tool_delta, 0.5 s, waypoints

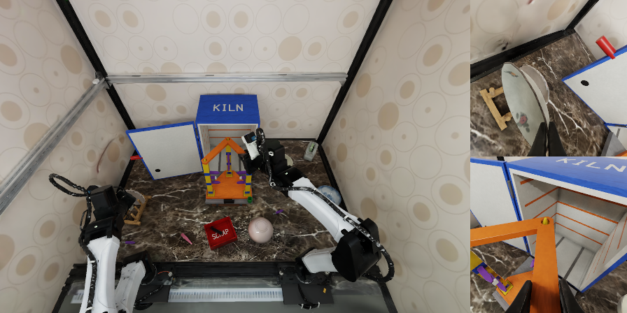R 33 603 517, -57 37 73, 79 0 61, 26. L -437 702 374, -32 62 72, 60 -46 66, 3. Camera 907, 0 77 64, 100 0 0

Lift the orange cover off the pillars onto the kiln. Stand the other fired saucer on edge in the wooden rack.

R500500500500500500495 L509491516503501483497
